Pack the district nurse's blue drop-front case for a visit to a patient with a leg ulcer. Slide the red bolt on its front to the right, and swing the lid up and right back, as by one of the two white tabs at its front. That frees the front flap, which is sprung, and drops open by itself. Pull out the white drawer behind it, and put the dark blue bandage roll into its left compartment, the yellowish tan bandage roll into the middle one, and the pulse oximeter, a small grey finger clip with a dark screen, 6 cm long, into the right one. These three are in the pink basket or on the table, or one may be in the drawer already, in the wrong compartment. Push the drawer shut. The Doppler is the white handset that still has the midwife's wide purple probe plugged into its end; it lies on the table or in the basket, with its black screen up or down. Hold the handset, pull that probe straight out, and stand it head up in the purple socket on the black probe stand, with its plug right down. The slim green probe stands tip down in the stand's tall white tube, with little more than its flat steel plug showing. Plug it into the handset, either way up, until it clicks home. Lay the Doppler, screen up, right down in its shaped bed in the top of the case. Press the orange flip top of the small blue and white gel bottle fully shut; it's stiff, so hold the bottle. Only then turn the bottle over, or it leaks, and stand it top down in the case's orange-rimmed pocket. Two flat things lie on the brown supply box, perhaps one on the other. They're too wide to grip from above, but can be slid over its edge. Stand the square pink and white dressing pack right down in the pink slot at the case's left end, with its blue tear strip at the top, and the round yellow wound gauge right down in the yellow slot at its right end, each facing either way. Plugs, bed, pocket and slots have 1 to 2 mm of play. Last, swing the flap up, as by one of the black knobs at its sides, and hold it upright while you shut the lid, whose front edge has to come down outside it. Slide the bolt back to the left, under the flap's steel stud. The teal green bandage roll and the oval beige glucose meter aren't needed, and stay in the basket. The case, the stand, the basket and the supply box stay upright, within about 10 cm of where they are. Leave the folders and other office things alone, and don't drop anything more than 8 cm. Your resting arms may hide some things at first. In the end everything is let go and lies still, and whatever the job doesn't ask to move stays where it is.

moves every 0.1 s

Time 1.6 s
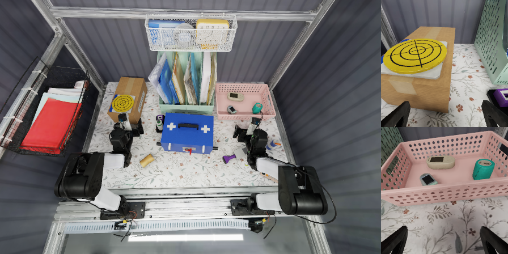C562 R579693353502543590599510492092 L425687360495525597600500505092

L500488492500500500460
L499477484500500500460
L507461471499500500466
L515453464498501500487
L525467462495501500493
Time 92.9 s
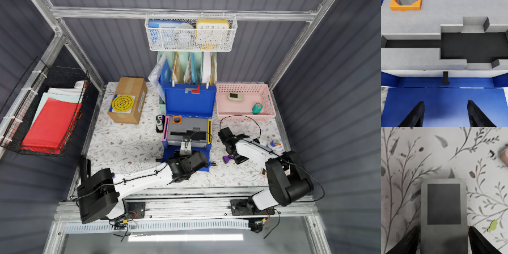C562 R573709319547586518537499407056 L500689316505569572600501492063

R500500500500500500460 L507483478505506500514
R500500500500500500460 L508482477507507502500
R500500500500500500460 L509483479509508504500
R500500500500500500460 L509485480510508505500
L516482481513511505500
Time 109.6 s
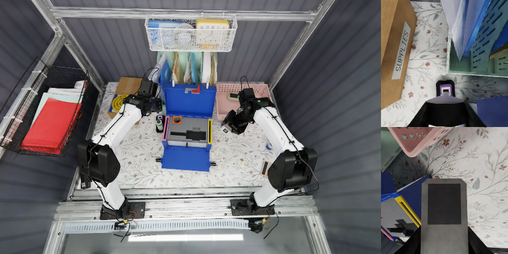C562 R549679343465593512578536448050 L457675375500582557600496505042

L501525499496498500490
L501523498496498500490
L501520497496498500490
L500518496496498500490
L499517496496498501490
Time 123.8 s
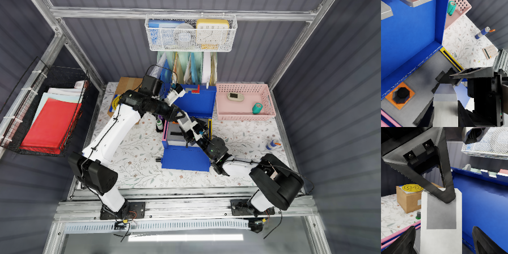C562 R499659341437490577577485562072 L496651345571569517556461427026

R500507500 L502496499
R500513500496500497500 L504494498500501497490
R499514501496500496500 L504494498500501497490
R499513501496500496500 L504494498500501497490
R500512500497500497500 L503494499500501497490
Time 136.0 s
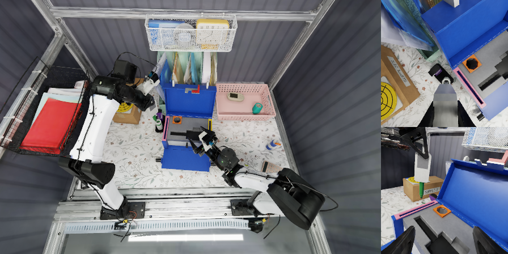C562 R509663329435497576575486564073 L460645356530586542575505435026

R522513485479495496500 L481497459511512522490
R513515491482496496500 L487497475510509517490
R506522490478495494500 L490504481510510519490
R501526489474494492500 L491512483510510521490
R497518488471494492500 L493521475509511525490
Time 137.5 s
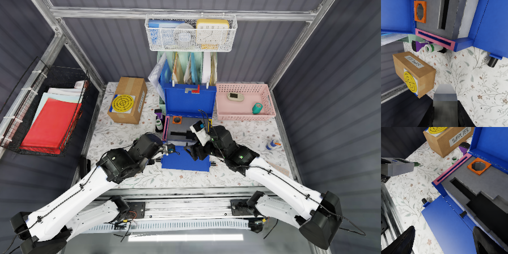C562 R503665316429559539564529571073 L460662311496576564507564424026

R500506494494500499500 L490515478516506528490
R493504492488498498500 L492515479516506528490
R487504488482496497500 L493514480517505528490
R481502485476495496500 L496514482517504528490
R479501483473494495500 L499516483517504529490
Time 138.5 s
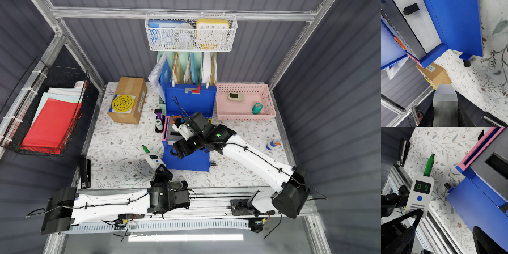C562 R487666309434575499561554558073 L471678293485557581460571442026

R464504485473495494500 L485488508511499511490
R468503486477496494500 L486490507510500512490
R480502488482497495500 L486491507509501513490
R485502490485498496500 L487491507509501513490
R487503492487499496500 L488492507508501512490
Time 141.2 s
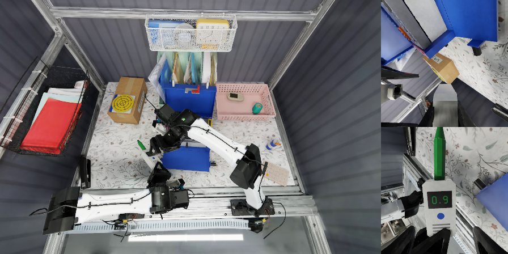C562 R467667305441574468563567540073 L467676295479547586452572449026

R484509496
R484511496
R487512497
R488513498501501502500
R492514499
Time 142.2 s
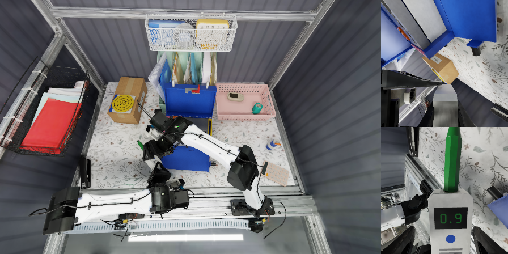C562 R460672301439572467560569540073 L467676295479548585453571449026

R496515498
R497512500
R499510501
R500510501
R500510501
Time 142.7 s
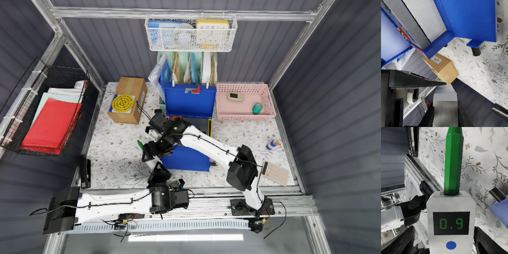C562 R459673301439572467560569540073 L467676295479548585453571449026

R501510501
R501508501
R501505501
R500502501
hold
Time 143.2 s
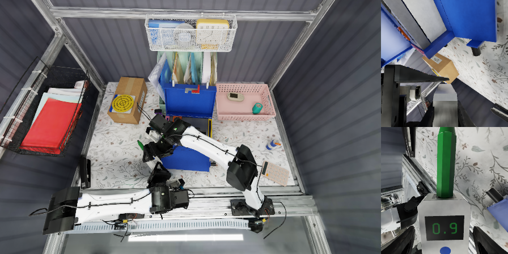C562 R459675301440573468561568540073 L467676295479548585453571449026

hold
hold
R500500499500500499460
R500500499500500499460
R500500499500500500460
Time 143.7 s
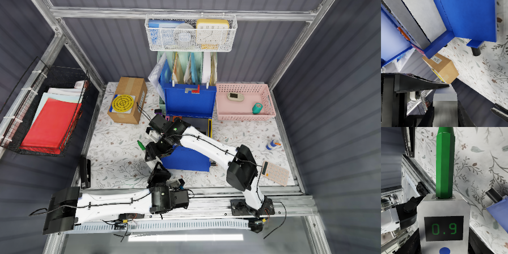C562 R459675301440573469561568540050 L467676295479548585453571449026

R500500499500500500460
R500500499500500500460
R500500499500500500460
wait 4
L500500500501500500524
L500500500501500500524
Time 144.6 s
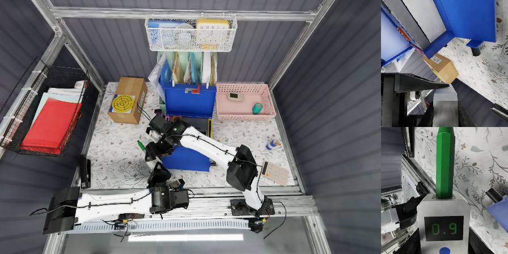C562 R459676301440574469562567540050 L467676295479547586453572449038

L500500500501500500521
R499495501
R499494503
R499494503 L499502499
R499494503 L497502499
R499494502 L495502498
R499494501 L498494486
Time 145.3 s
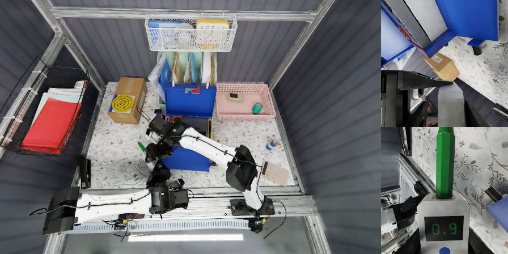C562 R459677300441575468563567540050 L467675295479547586452572450048

R498494501 L502487474
R498494500 L505488477
R499495500 L503494487498497500500
R498485511504498505490 L495500496498495501500
R498476522509498508490 L495502498497496502500
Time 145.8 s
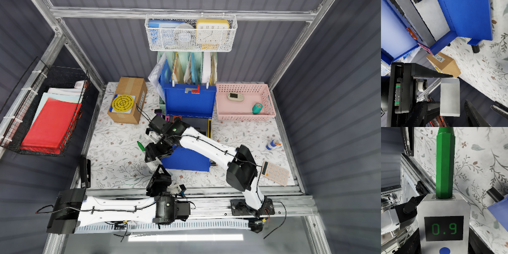C562 R458674301439573469561568542050 L469672289482545587452574452048

R498475523510498508490 L498502498497497501500
R503474524512497507490 L499503498497497501500
R508474521513495506490 L499503498497498501500
R510470521515494506490 L499503498497498501500
R520472511514494501490 L499502498498498501500
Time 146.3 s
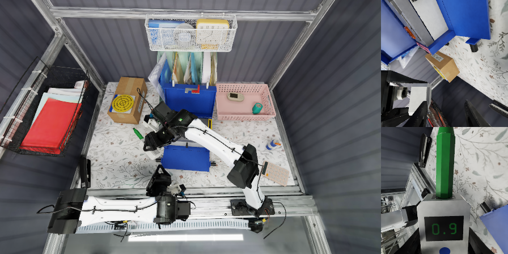C562 R459662311432570477551567553050 L469672289480546586453573450048

R530475498513495496490
R539477486513495491490
R535478487511496493490
R540480489512495490490
R545489492513494487490 L501500501
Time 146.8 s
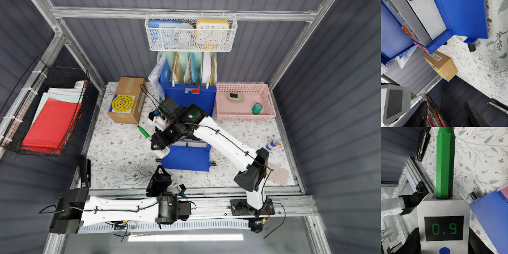C562 R470655309438576481552558563050 L469672289479547586453572449048

R545496495512494485490
R547499505513493483490 L496496508500498498500
R549500515515491482490 L490493515500496496500
R542501518513493485490 L490492516500496495500
R540513522512492483490 L488493523501497494500
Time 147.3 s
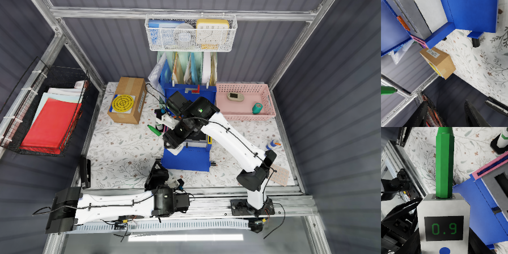C562 R483652312451587489554540574050 L465671293475549584459573445048

R539524525510491480490 L487496530501498495500
R535525526509490480490 L486499533501498496500
R536525530510489480490 L487498535502499496500
R538525530511488480490 L490498536502500496500
R535522526510488482490 L492499534502501496500
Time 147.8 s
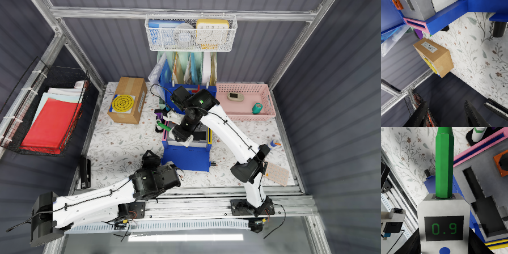C562 R494658323468595495550522584050 L455670305469551580469574441048

R534522526510487483490 L492499535502501495500
R532522527510486485490 L493499537502501494500
R532523529510485485490 L490498541502500493500
R526519521507489488490 L498497531502502494500
R522521515506488490490 L499496531503503493500
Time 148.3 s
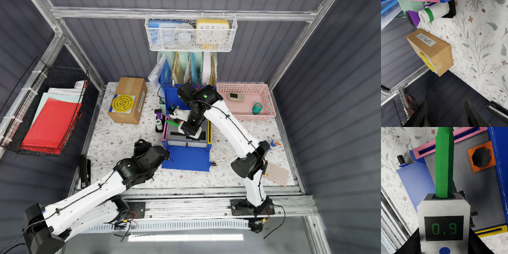C562 R503663332478598502540507592050 L447670318465553577476575438048

R519524510505486492490 L497497534504503492500
R519524510505483493490 L488497540504500491500
R516510509506486496490 L494496532504501493500
R515502508508486500490 L497496534504502493500
R514501503508485502490 L496496538504502493500
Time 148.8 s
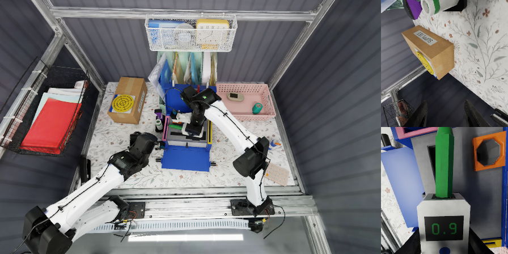C562 R506672336482598501526504597050 L441672327465556575483575436048

R515505499506483502490 L489493545505499491500
R511503499505486502490 L495488538507500492500
R508509500504489502490 L498484540509501492500
R507516497503492502490 L495485542509501492500
R508521495503493501490 L488486548508499491500
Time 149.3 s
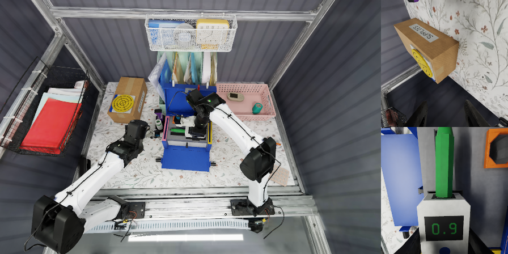C562 R510678335478598501510502599050 L432674340463560570493574433048

R507514497503495501490 L492486539508500493500
R505503499503497501490 L495485539509500493500
R504496500503498501490 L493486541509500493500
R506495497 L488486548508499492500
R507495495 L489487539508499494500
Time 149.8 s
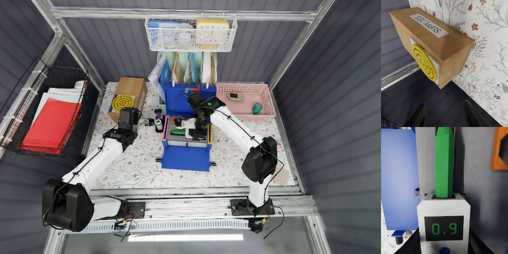C562 R510681336476597502507500600050 L424674352462563568503574433048

R508496494 L491486539508499494500
R508497493 L490486541508499494500
R508497493 L486487548508498493500
R507497495 L488489537507498494500
R505498497 L489491536507498494500
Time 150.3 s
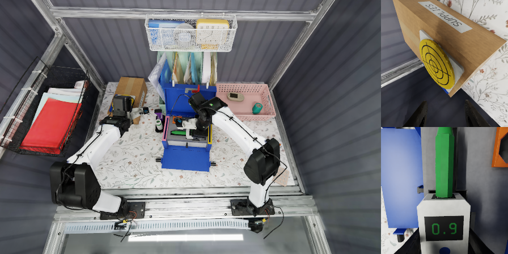C562 R510680335476597502507499600050 L417673364461564566511575434048

R504501498 L489491538507498494500
R504503498 L485491545507497493500
R503503499 L487493534506497494500
R502502500 L487493533505497494500
L487493536505497494500
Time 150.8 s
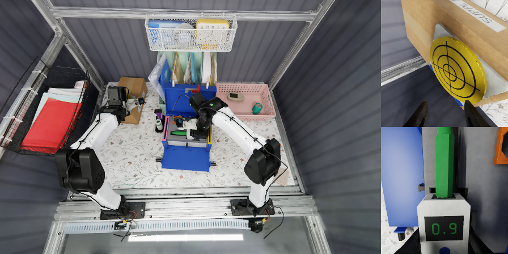C562 R511680335477597502507499600050 L410673377461565565519575437048

L483493544505496493500
L487495533505497494500
L487497530504497494500
L490497530503498494500
L489495535504498495500
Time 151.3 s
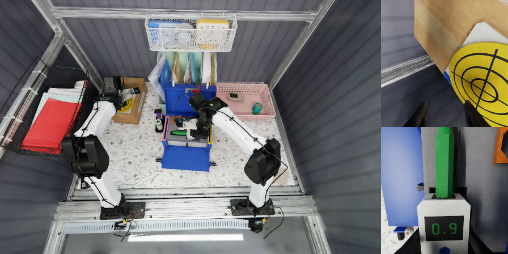C562 R511680335477597502507499600050 L404672388460567563527574438048

L489497531504498495500
L493499519503499496500
L496501517503500497500
L497501516504501498500
L496501518504501498500
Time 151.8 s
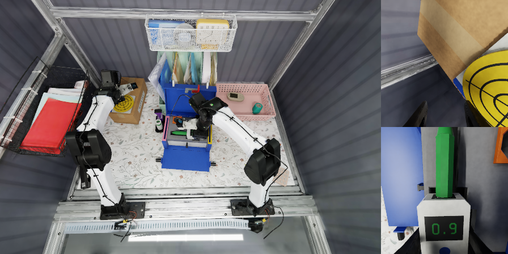C562 R511680335477597502507499600050 L400673395461568562531573439048

L496502518504501499500
L496500517505501499500
L497499517505501499500
L497499517505501499500
L497498517505501499500
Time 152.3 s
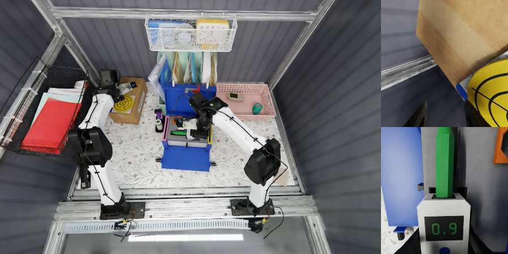C562 R511680335477597503507499600050 L398675398461569561532572439048

L498498514505501499500
L500497512505501499500
L501496511505501499500
L501495511505502500500
L501495511505502500500
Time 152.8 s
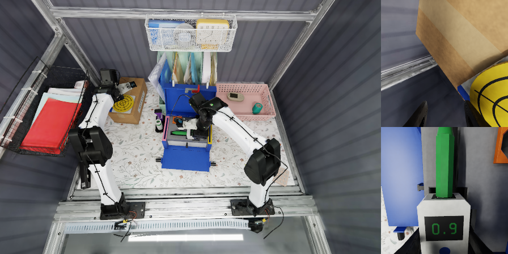C562 R511680335477597502507499600050 L397676398461569561533572439048

L501496511505502500500
L501495510505501500500
L501495509505501500500
L500494506504501500500
L500495504
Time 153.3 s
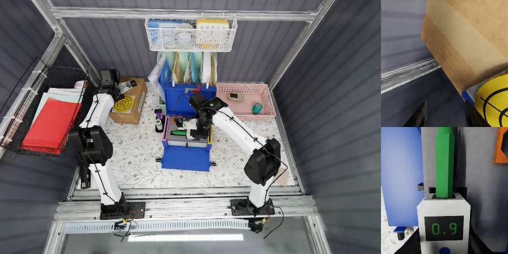C562 R511680335477597502507499600050 L398675401462567564533574442048

L500498501
hold
hold
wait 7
R499504502499500499490 L500506501
R498507505499499498490 L501511503
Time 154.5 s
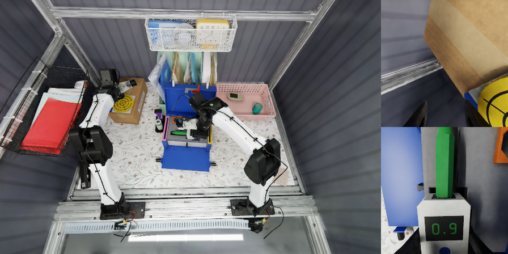C562 R511680335478597502507499600050 L398675401462566565532575442048

R497507505 L501515503
R498504505 L501519503
R499500503 L501522502
R499497503 L501522502
R499497503 L503519500
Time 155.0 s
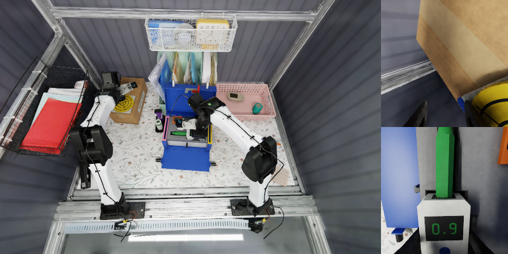C562 R511682336479598501506501600050 L398679401462566565532575442048

R499498502 L506517498
R500499502 L509517493
L511519487496500500500
L513519482494500499500
L516519478493500499500
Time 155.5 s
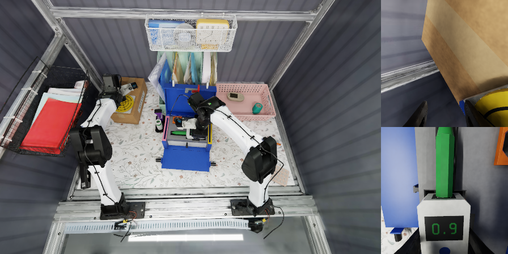C562 R511682336479598502506500600050 L398678401460561569531579448048

L519520475492500498500
L520520474492500498500
L520520474491500498500
L520521474491500498500
L519521474491500498500
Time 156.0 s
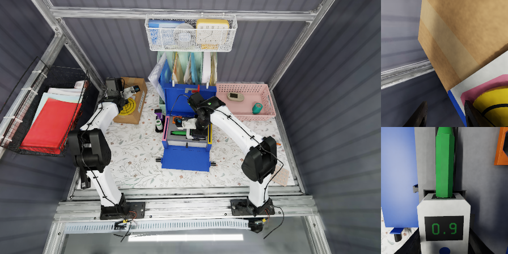C562 R511682336479598502506500600050 L402678396460560569531580448048

L520521474492500498500
L520522473491500498500
L520522473491500498500
L516519477491500497500
L513517480491500497500
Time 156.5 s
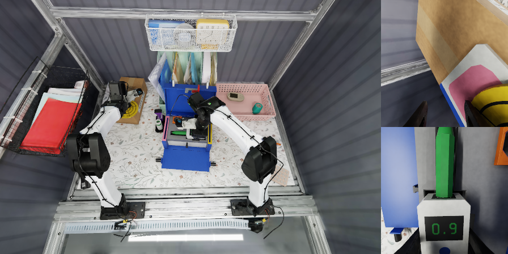C562 R511682336479598502506500600050 L406678391460560569531580448048

L510513484491500498500
L508510486491500498500
L507504489491500498500
L505497492492500498500
L504488495493500498500
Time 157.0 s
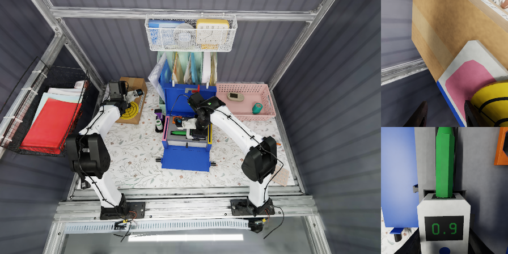C562 R511682336479598502506500600050 L407677389461564566531577444048

L503479499496500498500
L506477486
L509482471500500499500
L510488465
L512484461502501500500
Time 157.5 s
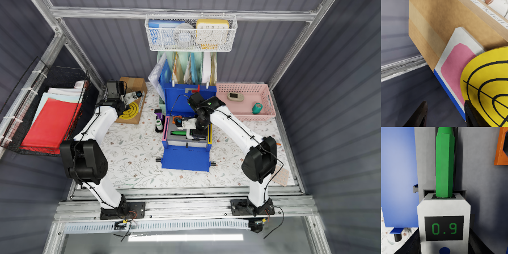C562 R511682336479598502506500600050 L408674383461567563531574440048

L514481463505501500500
L513485460505501501500
L510485472506500501500
L507484478507499501500
L505485482507499501500
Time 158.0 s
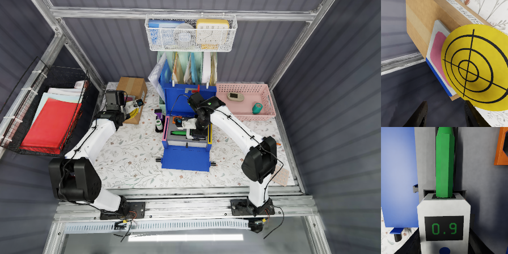C562 R511682336479598502506500600050 L412672369463566566529575441048

L505488481506499501500
L505486484506499501500
L505485488506499501500
L504487490505499501500
L503489491505498501500
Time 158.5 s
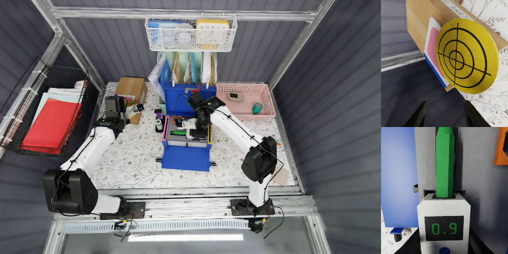C562 R511682336479598502506500600050 L414671361463564567527577442048

L503490491504498500500
L503490491504498500500
L503489491504499500500
L503490493504499500500
L502490496504498500500
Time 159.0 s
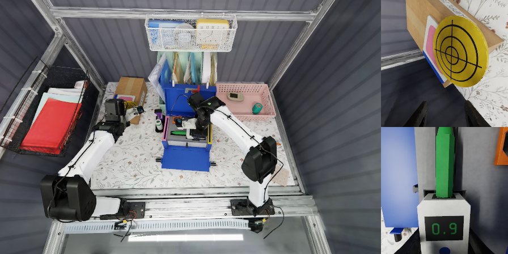C562 R511682336479598502506500600050 L414670358463563568527577443048

L502491498504498500500
L502491499504498500500
L501491499504498500500
L501491499504498500500
L501492499503499499500
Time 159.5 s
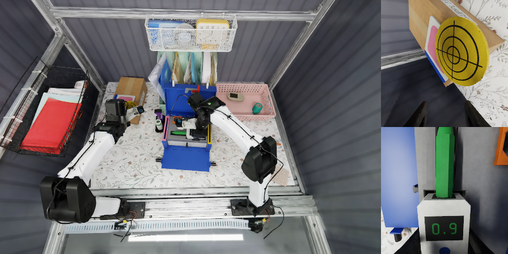C562 R511682336479598502506500600050 L415669358462562569527579444048

L500495500
hold
hold
hold
R499502501 L503500500501497493540
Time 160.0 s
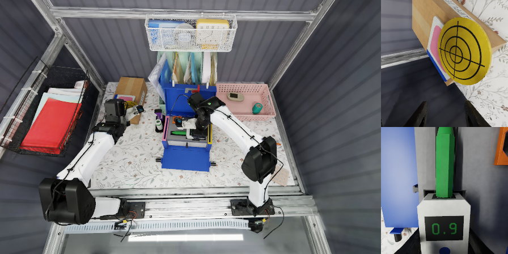C562 R511682336479598502506500600050 L415668358462561570528579446057

R499504501 L506500499503494485540
R498506502 L508499499504492479525
R498507501 L509497500504491475505
R498510501500500501490 L510494501505491473500
R497512502501500502490 L510493501505490472500
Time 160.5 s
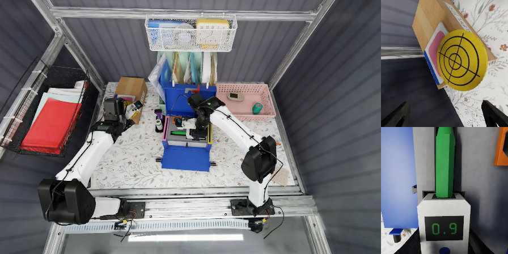C562 R511683337479598502506499600050 L418668358469565570551573455092

R499515500501500503490 L510496499504490472500
R500516498500501503490 L512496499503490472500
R501512499 L515496500503490471500
R501502499 L516495500503490471500
R501502498 L518497501503490471500
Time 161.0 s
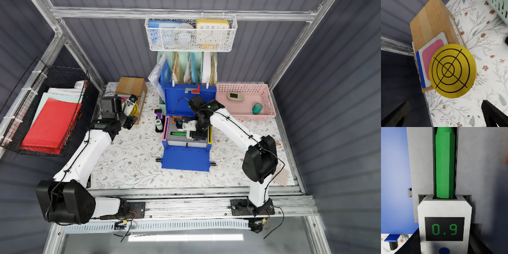C562 R511687336477597501506500600050 L422667359481569570578554467092

R501502498 L519498501502490471500
R501502498 L520498501502490471500
R501502498 L521497502502491471500
R501502498 L523498502502491471500
R501502498 L524498503501491471500
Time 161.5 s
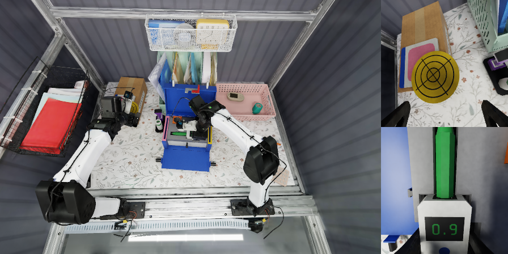C562 R511687336476597503506499600050 L428667359494571571595526481092

R501503498 L525499503501491471500
R501503498 L526499504502491471500
R500503498 L528500505502491471500
R501503498 L527501505502491471500
R501503498 L528504504501492471500
